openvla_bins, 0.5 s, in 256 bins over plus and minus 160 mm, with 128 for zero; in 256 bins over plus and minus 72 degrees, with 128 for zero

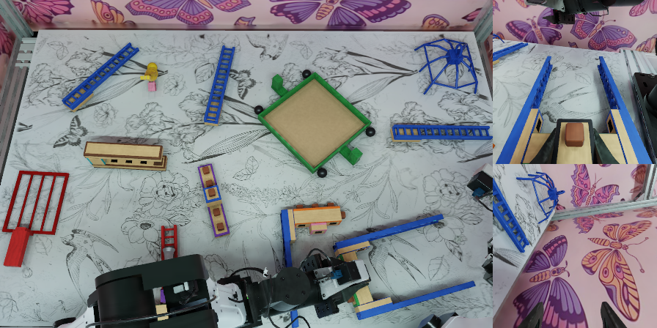R 516 7 785, 27 -81 52, 20 -47 -86, 54. L 204 205 785, 94 -13 33, 26 88 -39, 31. Camera 866, 0 -40 -92

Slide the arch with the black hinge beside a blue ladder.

128 128 128 128 128 128 153 127 129 130 128 128 128 0
